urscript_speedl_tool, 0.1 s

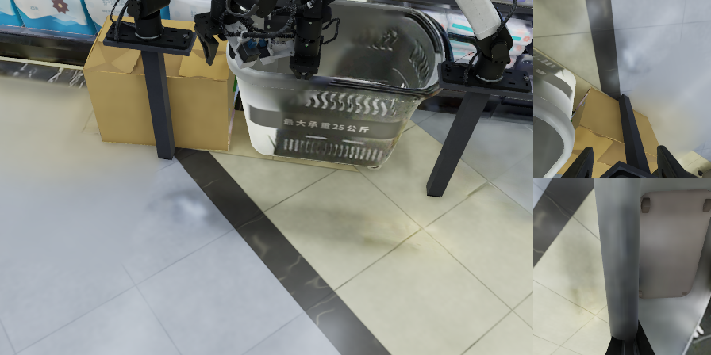R 123 826 1012, 0 100 8, 15 -8 99, 6. L -64 685 902, -9 99 -4, -84 -10 -53, 52. Camera 1203, 3 76 64, 100 -4 0

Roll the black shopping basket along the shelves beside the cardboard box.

speedl(in_tool([0.001, 0.003, 0.000, 0.00, 0.00, 0.00]), a=5) # right
rq_move(248) # right
speedl(in_tool([0.000, 0.000, 0.000, 0.00, 0.00, 0.00]), a=5) # left
rq_move(114) # left
